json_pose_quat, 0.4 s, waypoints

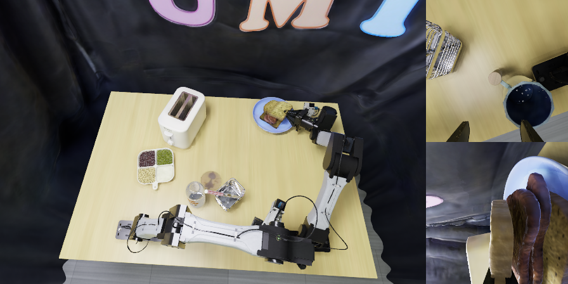R 553 -276 78, 60 77 -21, -16 -15 -98, 9. L 11 -123 188, 36 -9 -93, -38 -92 -6, 50. Camera -100 44 1002, 46 1 -89, 6 -100 1
{"right": {"position": [0.553, -0.276, 0.078], "rotation": [0.597, -0.732, 0.265, -0.193], "gripper": 0.009}, "left": {"position": [0.011, -0.123, 0.188], "rotation": [0.007, 0.962, -0.195, 0.191], "gripper": 0.050}}

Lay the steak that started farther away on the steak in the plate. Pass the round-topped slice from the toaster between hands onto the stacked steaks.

{"right": {"gripper": 0.008}, "left": {"position": [-0.004, -0.135, 0.142], "rotation": [0.012, 0.971, -0.088, 0.223]}}
